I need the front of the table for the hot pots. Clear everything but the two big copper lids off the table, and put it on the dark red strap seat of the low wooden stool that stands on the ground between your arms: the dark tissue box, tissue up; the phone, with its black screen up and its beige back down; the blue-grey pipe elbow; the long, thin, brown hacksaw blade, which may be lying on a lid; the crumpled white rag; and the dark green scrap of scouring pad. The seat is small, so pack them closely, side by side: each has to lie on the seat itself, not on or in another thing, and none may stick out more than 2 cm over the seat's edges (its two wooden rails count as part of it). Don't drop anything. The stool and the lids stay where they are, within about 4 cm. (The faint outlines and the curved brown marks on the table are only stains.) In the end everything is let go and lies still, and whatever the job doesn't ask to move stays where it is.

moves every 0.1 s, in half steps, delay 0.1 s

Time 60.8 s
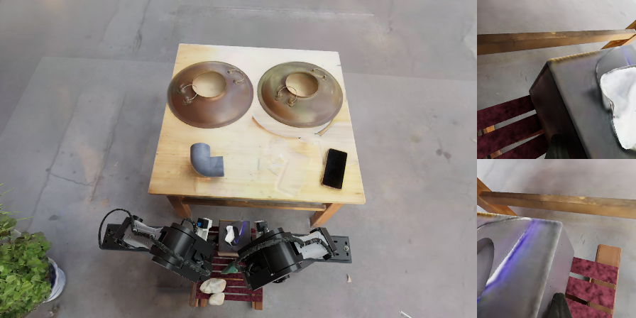C562 R509768313465563570594526524000 L478768313557560557582460460000

R401474471491502550500 L583474456481506461500
R401470470491502550500 L583472456481506461500
R401470471491502550500 L583472456481506461500
R401470471491502550500 L583472454481506461500
R401470471491502550500 L583470454481506461500
R401470471491502550500 L583470454481506461500
R401470471491502550500 L583472456481506461500
R401470471491502550500 L583472456481506461500
R401470471491502550500 L583470456481506461500
R423474480491504540500 L566476463483500473500
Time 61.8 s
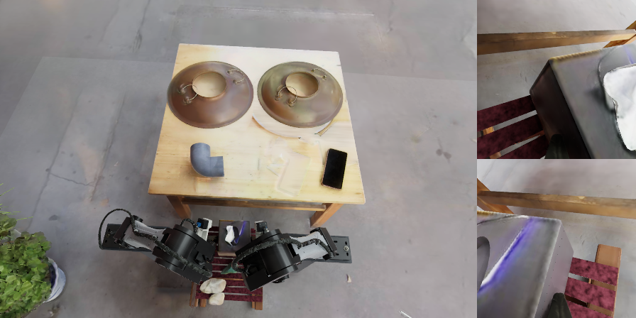C562 R509769313465562570594525524000 L478769313557559557582460459000

R446478485493506528500 L550482472487494486500
R468482492493506516500 L533488480489488498500
R489486498493506505500 L514492487493484507500
R509492504495508495500 L498498498499480514500
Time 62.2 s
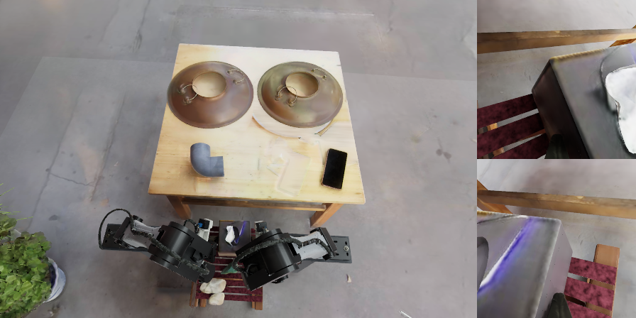C562 R510769313467564570594523523000 L478769312552562559585464463000

R528496511497508486500 L477504510504480524500
R525468512500506490500 L474506513506484519500
R522440510501504494500 L474504513505490515500
R519412513 L474504513504494511500
